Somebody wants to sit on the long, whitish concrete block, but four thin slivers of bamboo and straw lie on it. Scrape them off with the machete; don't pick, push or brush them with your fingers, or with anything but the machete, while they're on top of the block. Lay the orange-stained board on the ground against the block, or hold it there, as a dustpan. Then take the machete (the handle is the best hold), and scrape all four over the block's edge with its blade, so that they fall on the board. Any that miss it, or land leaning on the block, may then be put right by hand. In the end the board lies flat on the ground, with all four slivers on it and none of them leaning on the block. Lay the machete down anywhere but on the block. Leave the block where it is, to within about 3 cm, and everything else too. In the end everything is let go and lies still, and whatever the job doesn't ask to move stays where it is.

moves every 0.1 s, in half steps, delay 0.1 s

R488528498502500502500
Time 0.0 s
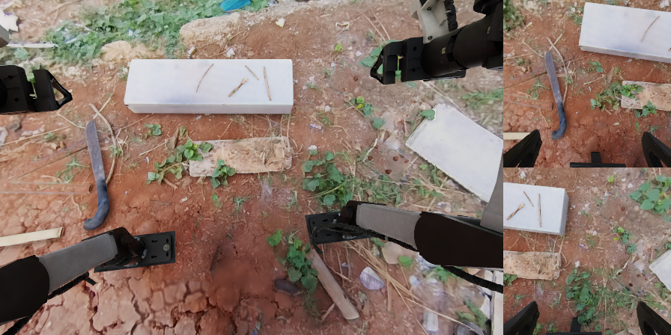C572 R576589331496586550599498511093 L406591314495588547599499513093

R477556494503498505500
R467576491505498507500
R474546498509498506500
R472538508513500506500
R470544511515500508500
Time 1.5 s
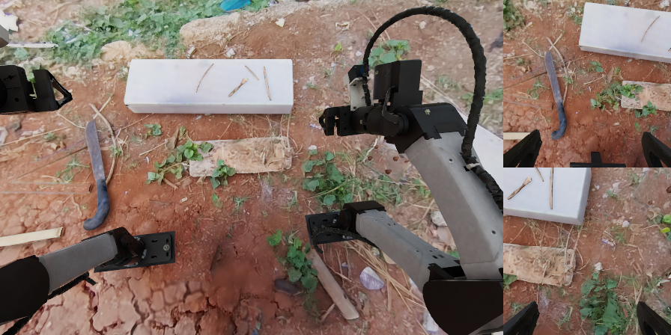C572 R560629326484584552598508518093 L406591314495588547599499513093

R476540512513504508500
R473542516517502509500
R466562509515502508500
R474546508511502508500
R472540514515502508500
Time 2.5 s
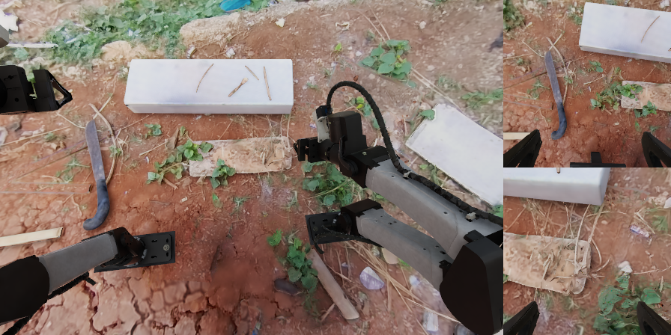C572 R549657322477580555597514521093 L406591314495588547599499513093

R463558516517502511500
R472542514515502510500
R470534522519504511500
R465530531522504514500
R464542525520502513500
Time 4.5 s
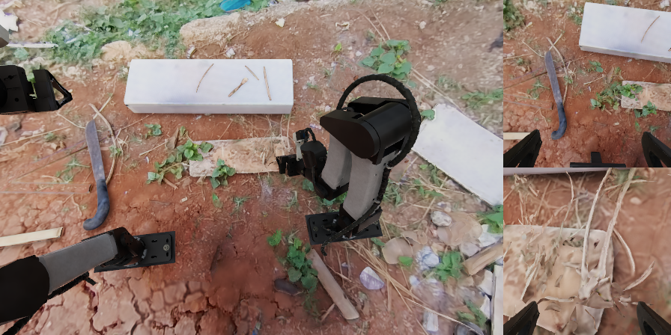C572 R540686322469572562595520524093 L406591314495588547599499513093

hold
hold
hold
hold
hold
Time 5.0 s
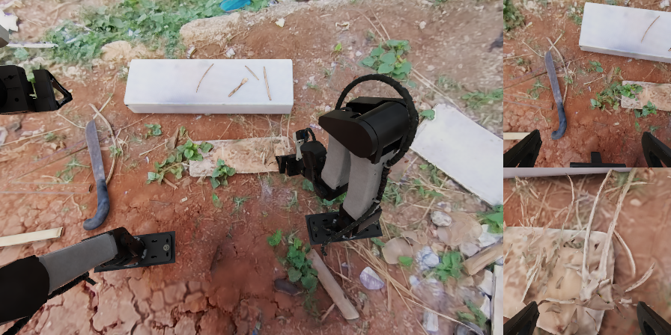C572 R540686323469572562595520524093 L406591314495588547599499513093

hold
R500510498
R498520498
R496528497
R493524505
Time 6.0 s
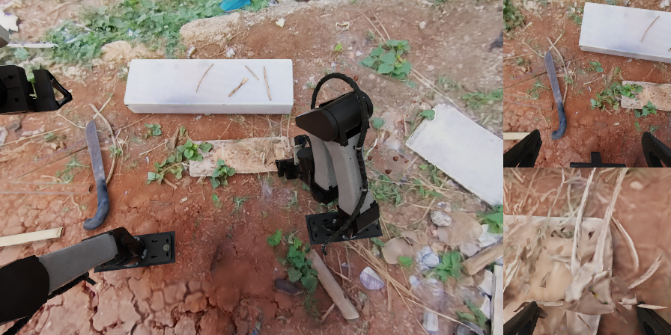C572 R540693322472572564596517523093 L406591314495588547599499513093

R456508497495498503500
R455508487493496503500
R449508480493492505500
R447510477493490505500
R443508479495490505500
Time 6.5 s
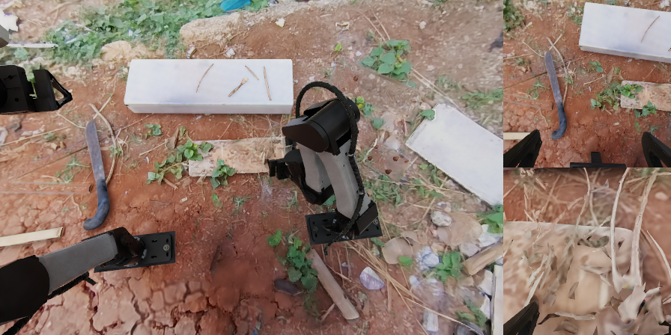C572 R532693322471569566595516525093 L406591314495588547599499513093

R432508481495486507500
R426506482494484509500
R424506482493484509500
R422508482492482511500
R418508481492480511500
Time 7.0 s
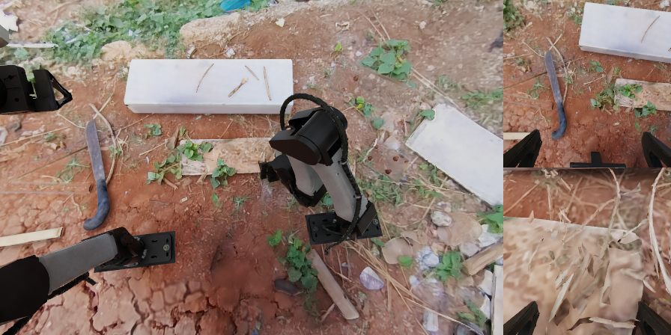C572 R523692321468566568594515529093 L406591314495588547599499513093

R420508481493480509500
R424508480493482509500
R426508480493482507500
R426508482495482507500
R424508482495482507500
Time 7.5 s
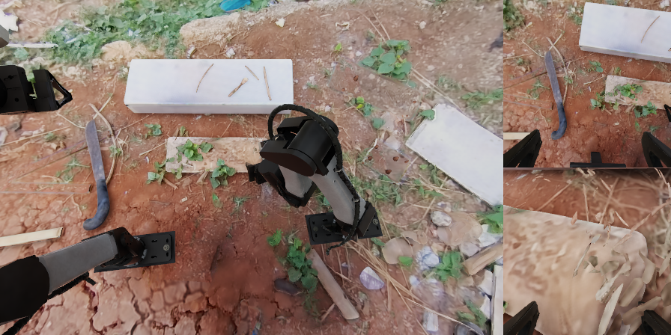C572 R512693320462564567592517536093 L406591314495588547599499513093

R424508482495480507500
R424510482495480507500
R426510482497480508500
R424510482497480508500
R455490467495480505500
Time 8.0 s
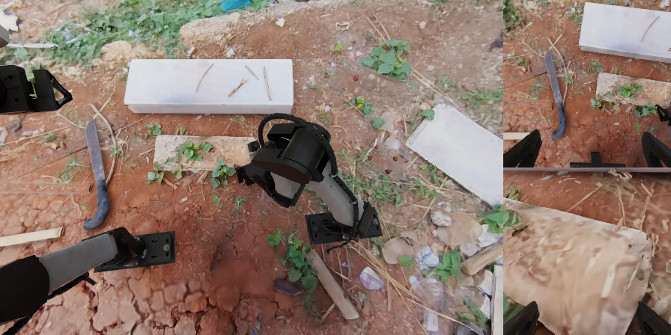C572 R501693319456561566589518542093 L406591314495588547599499513093

R487468453493478505500
R494458450498470498500
R486452461509466493500
R462464484520464489500
R457482491525460482500
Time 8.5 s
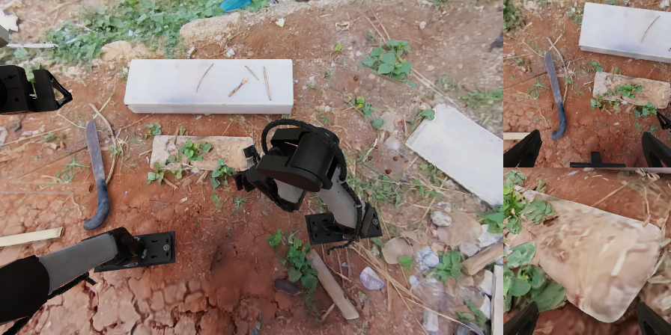C572 R498688312448561560582518554093 L406591314495588547599499513093

R452492496530460478500
R445494501532458477500
R449500500530460476500
R460504498526464476500
R468508497522470477500
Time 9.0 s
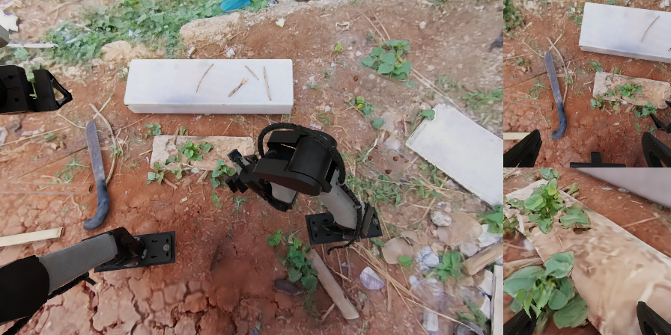C572 R489686312441556558569497573093 L406591314495588547599499513093

R478508497515478482500
R481508495513480484500
R483508495512480486500
R478508497512480486500
R476508496512478486500
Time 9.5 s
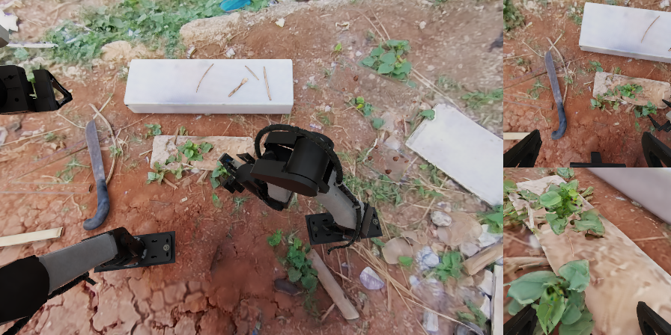C572 R486686312440556557561486578093 L406591314495588547599499513093

R476506496512480488500
R483506495508484489500
R488508496505488493500
R492506497503492494500
R492506497501494496500
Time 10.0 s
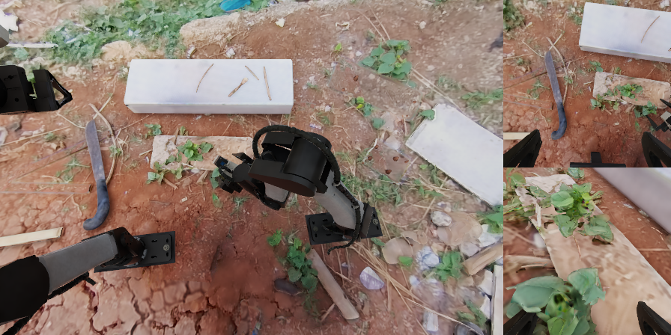C572 R484687312438556556554479581093 L406591314495588547599499513093

R492504497500494498500
R492502497500494498500
R494504497
R496504497
hold
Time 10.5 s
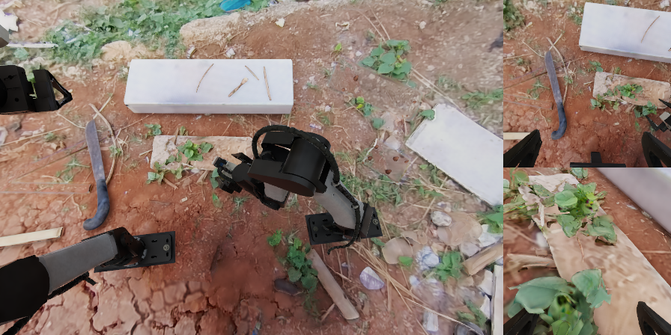C572 R483687312438556555553478582093 L406591314495588547599499513093

hold
hold
hold
hold
R499508508502494500500
R498516512502490500500
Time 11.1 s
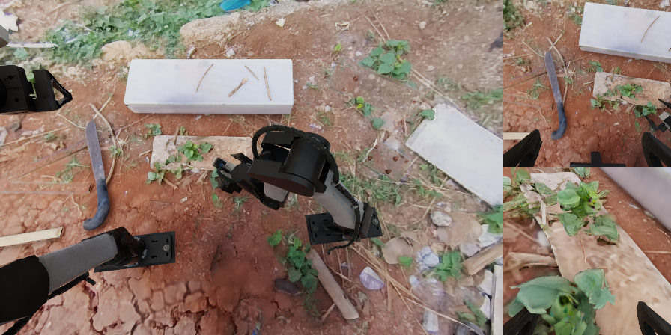C572 R483688312437556554551478583093 L406591314495588547599499513093

R495520517504484501500
R494516523506484503500
R490508527507482505500
R488506524509480507500
R494508525506484503500
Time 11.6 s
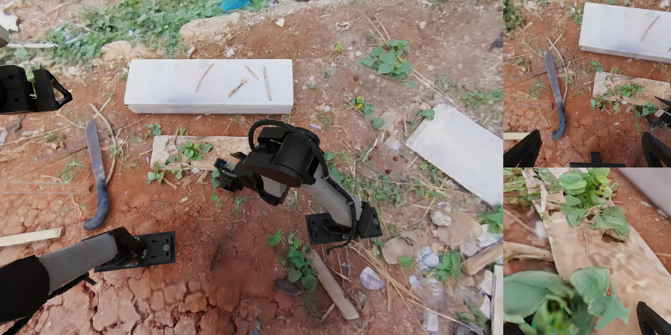C572 R482693314433556549544476587093 L406591314495588547599499513093

R502508529504490501500
R505510531501496496500
R509510534
R504510539501504496500
R501510545500508498500
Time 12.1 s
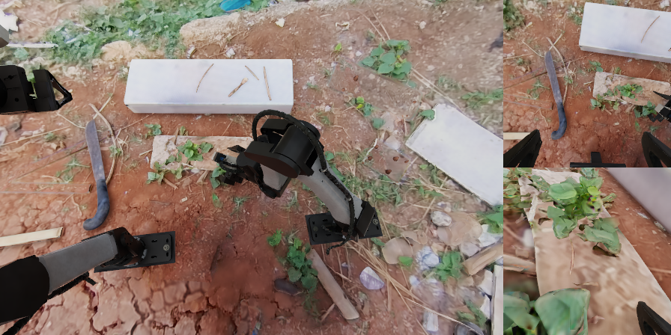C572 R480693320429553547540475588093 L406591314495588547599499513093

R496508550502512500500
R499508559502516500500
R502508567504520501500
R505508570504522499500
R505508574504524499500
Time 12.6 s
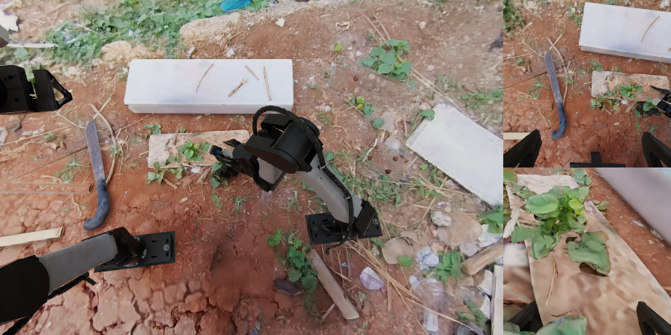C572 R475693327428550548542476587093 L406591314495588547599499513093

R505508574504526499500
R504508578505526497500
R506506580505524497500
R508508578503522494500
R507508574501520494500
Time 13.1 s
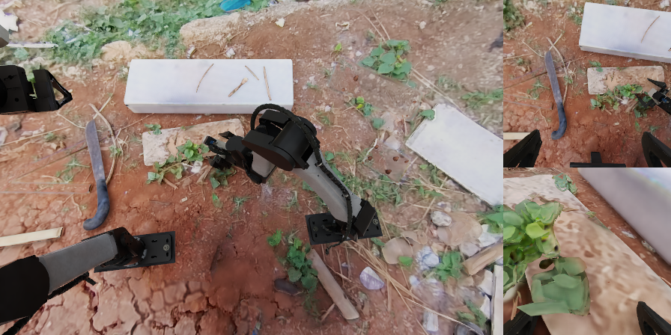C572 R471693335430548552547476585093 L406591314495588547599499513093

R502508565501518494500
R499508561501516494500
R497508558503516494500
R494508554503516494500
R505508545503516494500
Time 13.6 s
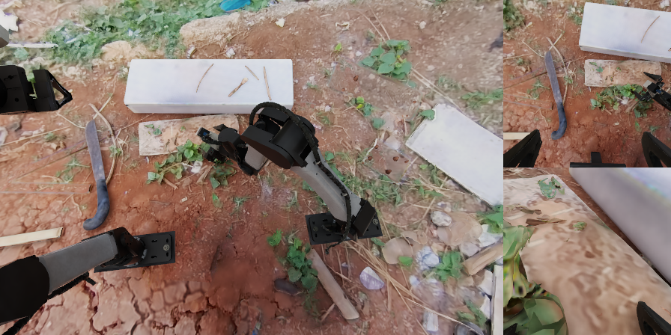C572 R464693342430548553548477584093 L406591314495588547599499513093

R516508539503516494500
R524500502503514494500
R526492478503514494500
R527490470503514494500
R538452467501512494500
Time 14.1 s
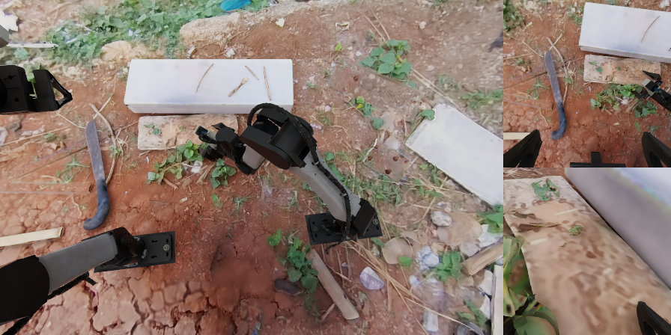C572 R465692342433548557551474582093 L406591314495588547599499513093

R542412464499508496500
R532416479500508498500
R510424502503508507500
R496456512503506509500
R505484505499506504500
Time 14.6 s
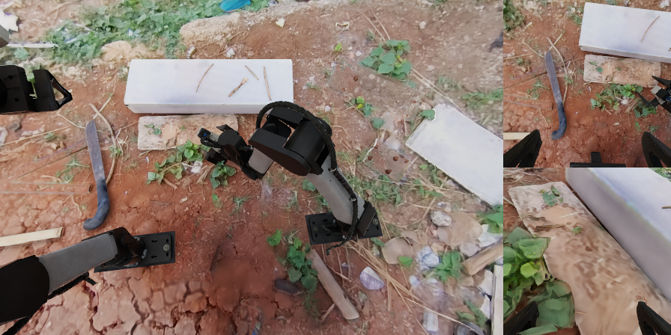C572 R470683337435550557551473581093 L406591314495588547599499513093

R505486505500506502500
R503484505499506504500
R503484505
R501482504
R499482504
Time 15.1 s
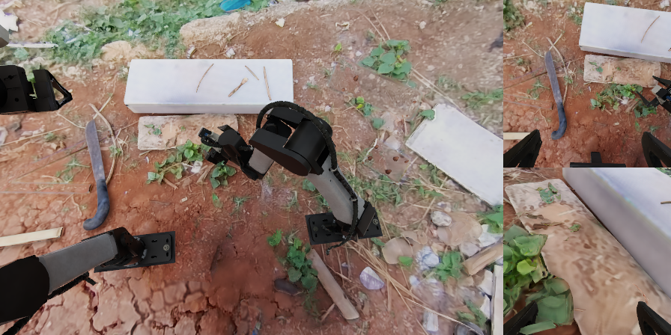C572 R471683337436551558553474581093 L406591314495588547599499513093

R497486504
R498494502
hold
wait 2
R472512496500502498500
R445522491498506498500
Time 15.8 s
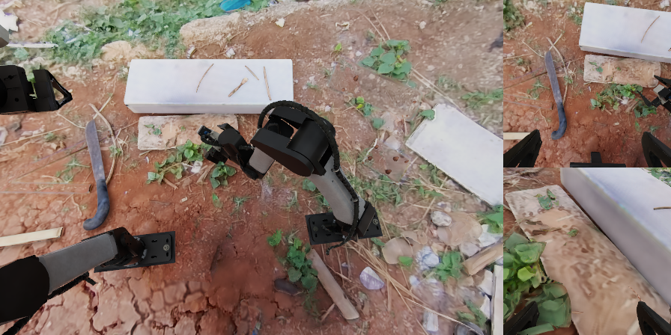C572 R470681337436549559554474580093 L406591314495588547599499513093

R429526491498508498500
R423546488497510495500
R437568486492514489500
R451574490492514487500
R454576495492514489500
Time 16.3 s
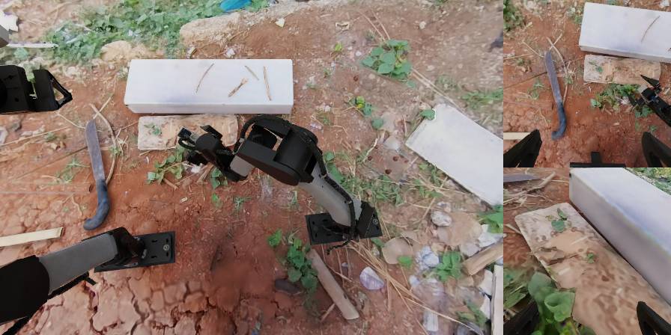C572 R454681335437547562557475578093 L406591314495588547599499513093

R455578501493514491500
R468578513495514491500
R483578520497512491500
R498564528497508491500
R501552535497504491500
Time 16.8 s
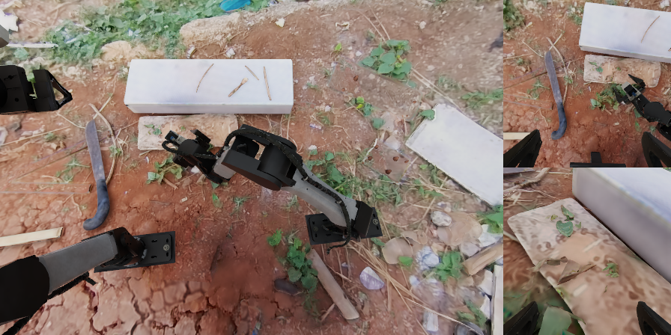C572 R444689336441548565562475575093 L406591314495588547599499513093

R504540527499502494500
R503534531
R507536532499500494500
R504538529497500491500
R505540521497498491500
